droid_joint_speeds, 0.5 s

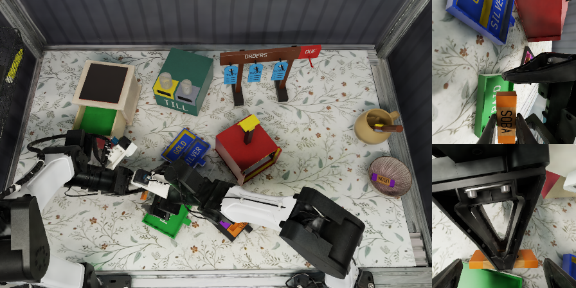R joints 58 114 64 12 -11 -13, 240 158 78, 23 77 -60, 97 -25 4, 86. L joints 3 95 50 -51 54 17, 245 182 84, -3 -81 -58, -17 -57 80, 19. Camera 1 2 928, 40 -1 -92, -1 -100 1

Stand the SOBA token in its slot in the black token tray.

[0.00, 0.00, 0.01, -0.01, 0.01, 0.00, 0.06, 0.00, 0.00, 0.00, 0.00, 0.00, 0.00, 0.93]
